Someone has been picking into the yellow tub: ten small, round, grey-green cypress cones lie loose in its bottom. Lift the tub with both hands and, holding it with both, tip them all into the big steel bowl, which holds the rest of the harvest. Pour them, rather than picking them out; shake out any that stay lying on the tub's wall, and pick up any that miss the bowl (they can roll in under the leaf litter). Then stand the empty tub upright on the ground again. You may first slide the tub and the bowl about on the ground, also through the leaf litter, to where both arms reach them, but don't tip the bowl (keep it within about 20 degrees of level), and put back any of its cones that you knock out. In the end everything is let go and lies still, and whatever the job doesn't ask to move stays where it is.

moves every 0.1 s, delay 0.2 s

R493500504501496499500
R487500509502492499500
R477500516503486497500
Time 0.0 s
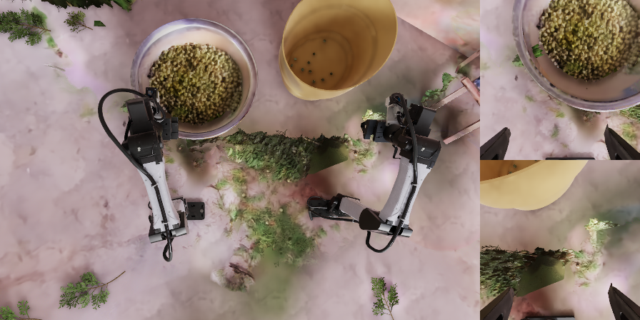C580 R637746317500588548600500500092 L459746316499588548600500501092

R469502520503481497500
R464502523504478496500
R464502523504477496500
R463501522504476496500
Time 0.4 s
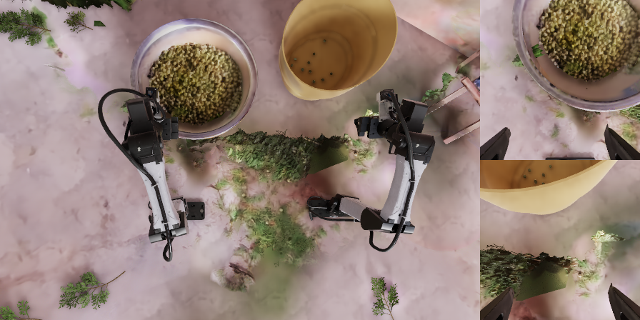C580 R630746323496586551599497514092 L459746316499588548600500501092

R462500522504476496500
R461497523506475496500
R460493524507475497500
R460492523508474497500
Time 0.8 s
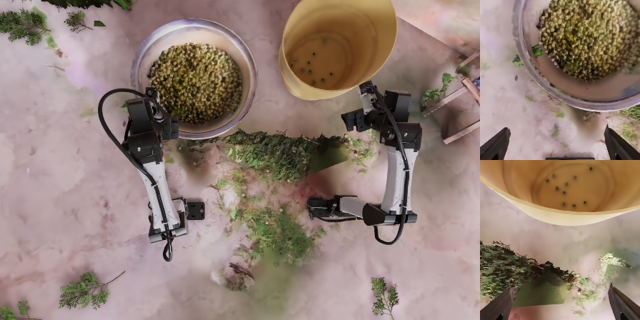C580 R619748330488585550593491537092 L459746316499588548600500501092

R459492524508474497500
R458493523507474497500
R458492523507474498500
R459493522507474498500
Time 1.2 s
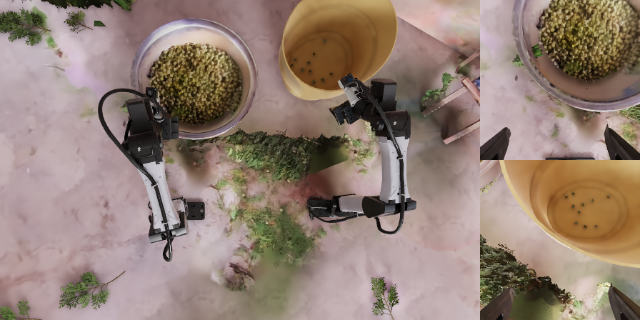C580 R608748339479584551580485558092 L459746316499588548600500501092

R462492520507476498500
R468492515506480499500
R472492512506483500500
R475492510505485500500
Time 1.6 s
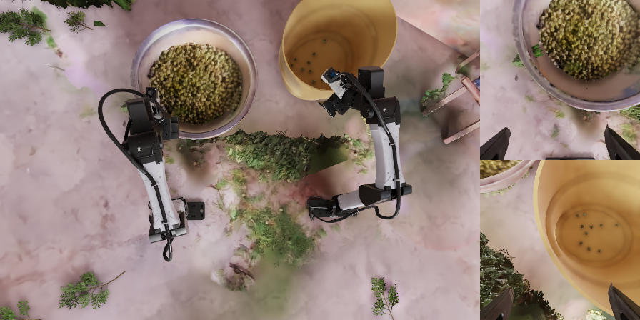C580 R598748346471583548564479574092 L459746316499588548600500501092

R477493509504487500500
R480494507503489501500
R483496504502490501500
R484495503502491501500
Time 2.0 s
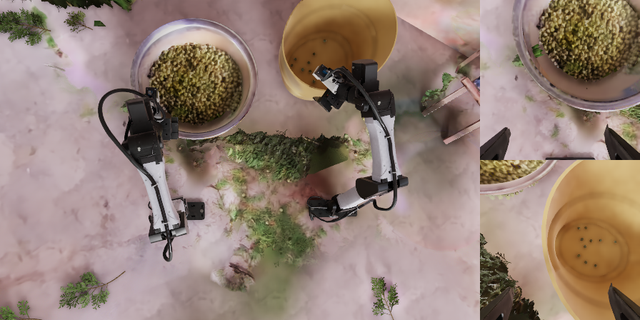C580 R592748350467582548554475580092 L459746316499588548600500501092

R483494503502491501500
R483495503502492501500
R485496503502493502500
R486496502501493502500
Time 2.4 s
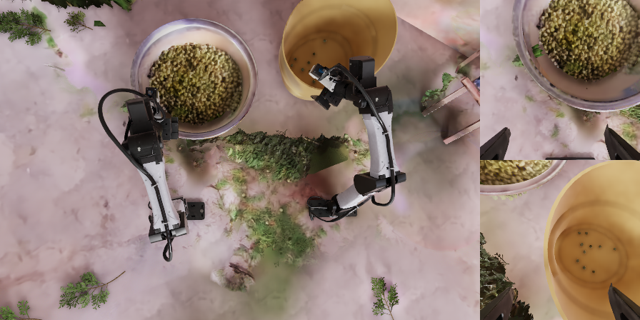C580 R590747352465581546548473583092 L459746316499588548600500501092

R487495502501494502500
R489495500501495502500
R490496499501496502500
R491496499501497502500
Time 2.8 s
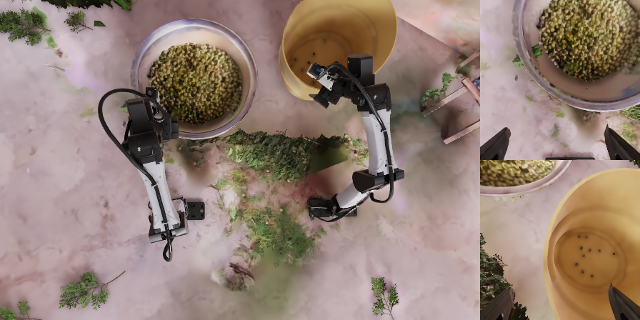C580 R589748353464581546545473585092 L459746316499588548600500501092

R491496498501497502500
R491496498501497502500
R492496499501497502500
R495496500
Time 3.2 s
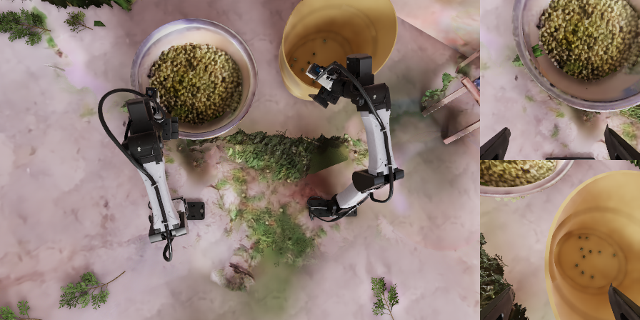C580 R588748353463581545544473585092 L459746316499588548600500501092

R497497501
hold
hold
hold
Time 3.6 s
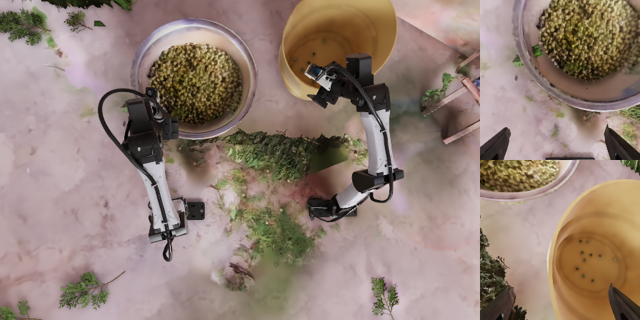C580 R586746353461580545543472586092 L459746316499588548600500501092

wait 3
R498510501497501499500
R496521502493501498500
R494530503489502497493
R496534504487502496493
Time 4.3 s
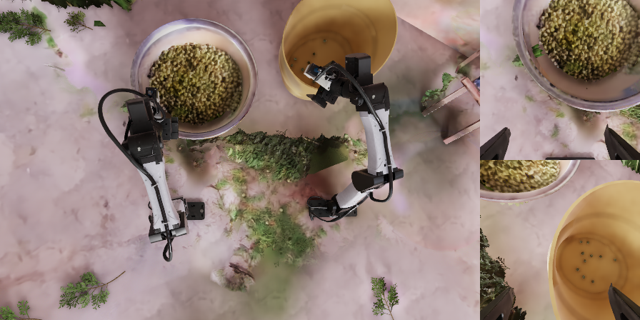C580 R585747353461581544542473587092 L459746316499588548600500501092

R499523502491503497500
R500517502494503497474
R500513501495503498474
R500515501495503497488
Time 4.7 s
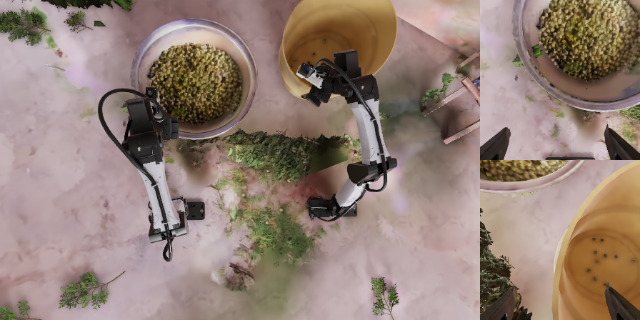C580 R583757355462586535541482589079 L459746316499588548600500501092

R502517501494504497500
R502515501495504497487
R503513500496503498487
R503512500496503498494
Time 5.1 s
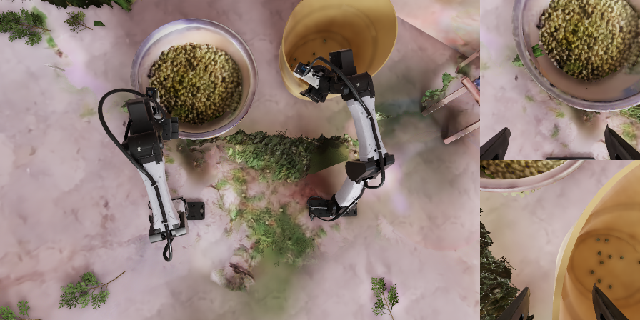C580 R582760355463587532541484590060 L459746316499588548600500501092

R503512500497503498500
R503514500496503498494
R503515500496503497494
R503515498495503497460
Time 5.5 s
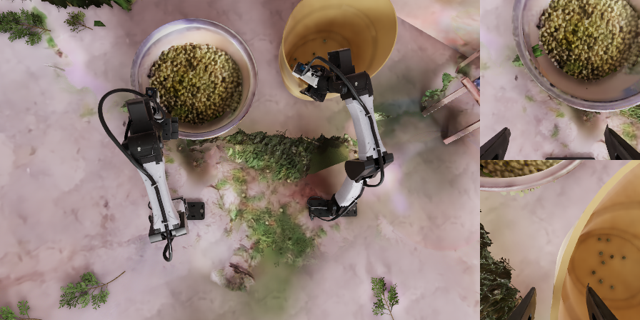C580 R581762356463588531541485590047 L459746316499588548600500501092

R504514498496503497460
R505512498496503497483
R503512493494503499492
R503512493494503499492
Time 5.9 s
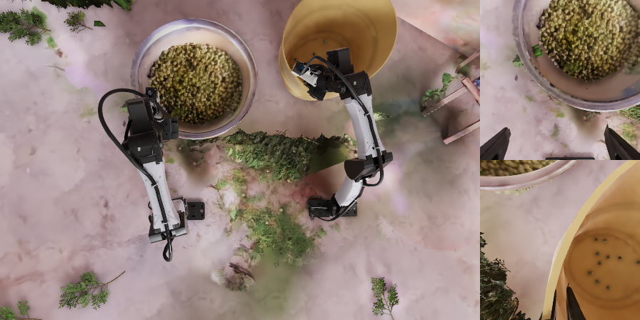C580 R581762358465588533541483590008 L459746316499588548600500501092

R503512493494503499492
R503512493494503499492
R503512493494503499492
R503511494494503499492
R502511495494502500492
R502511495495502500492
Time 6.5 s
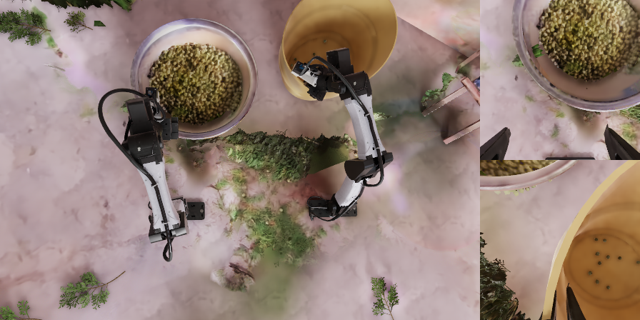C580 R581762358465588533541483589008 L459746316499588548600500501092

R502511495494502500492
R502511495494502499492
R502510495494502499492
R502510496494503500492
R501502495497501500492
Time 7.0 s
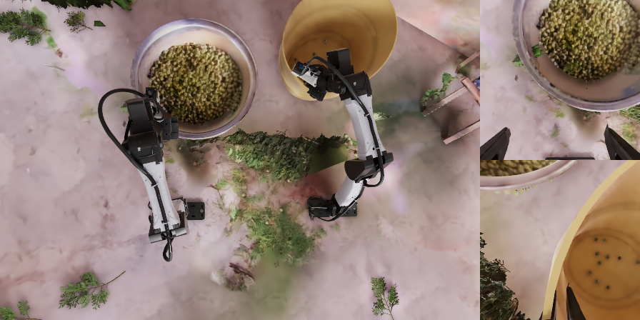C580 R581762358465588533541482589008 L459746316499588548600500501092

R500495495500500500493
R499493486
R499491478500499500493
R498491466
R496491457
R494491451
R493491449498499502493
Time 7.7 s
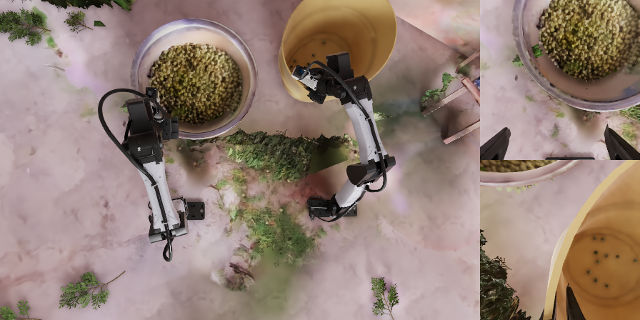C580 R582762354466588535540480589008 L459746316499588548600500501092

R491491448498500503493
R490491449498500503493
R489490449498501504493
R489490451499501504493
